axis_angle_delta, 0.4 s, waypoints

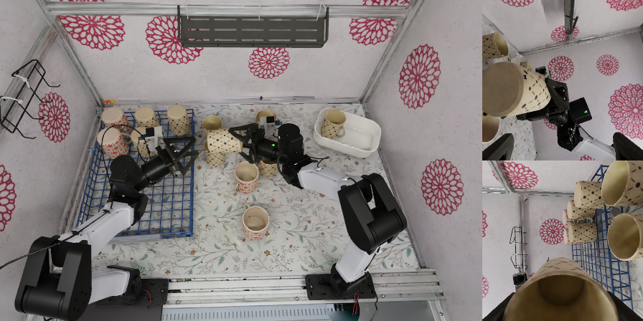R 405 -4 212, 48 86 -16, -3 -16 -99, 78. L 334 117 272, 55 -83 6, -18 -5 98, 91. Camera -104 0 913, 52 -2 -85, -3 -100 1

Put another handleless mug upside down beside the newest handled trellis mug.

right position: -1.3 0.4 4.2; rotation: 0.78 -0.62 0.03 9.7; gripper: 3.7
left position: 0.2 -0.7 -1.4; rotation: -0.62 0.78 0.08 4.6; gripper: 9.2
